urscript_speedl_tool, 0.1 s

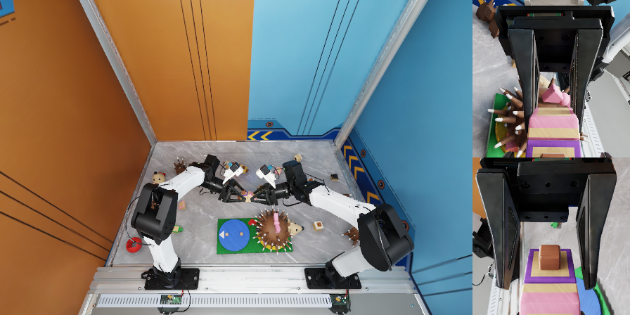R 65 692 377, -94 33 -8, 14 58 80, 31. L 25 691 381, 92 22 -31, -13 -58 -80, 56. Camera 884, 0 76 65, 100 1 0

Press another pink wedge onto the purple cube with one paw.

speedl(in_tool([0.000, 0.000, 0.000, 0.00, 0.00, 0.00]), a=5) # right
rq_move(255) # right
speedl(in_tool([0.009, -0.009, -0.132, 0.03, 0.01, -0.04]), a=5) # left
rq_move(107) # left
